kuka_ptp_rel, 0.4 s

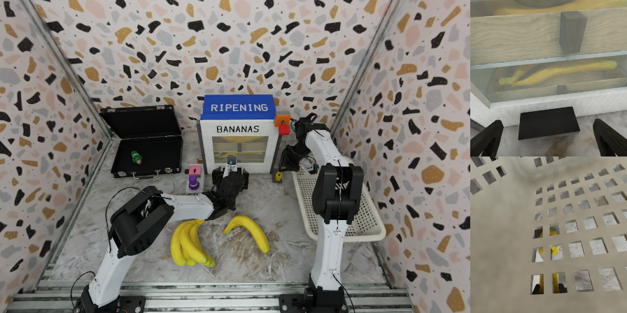R joints -1 130 116 -70 -20 104, 465 -263 89, 11 34 -94, -96 27 -2, 19. L joints -50 130 81 24 -41 -16, 454 -59 88, 94 -9 -32, -10 -99 -1, 95. Camera -60 -57 795, 64 -2 -77, -1 -100 1

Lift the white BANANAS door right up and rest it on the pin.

R: PTP_REL {A1 -0.02, A2 -2.36, A3 0.90, A4 -2.07, A5 -0.05, A6 -0.01}
R: GRIP(0.0)
L: GRIP(94.8)
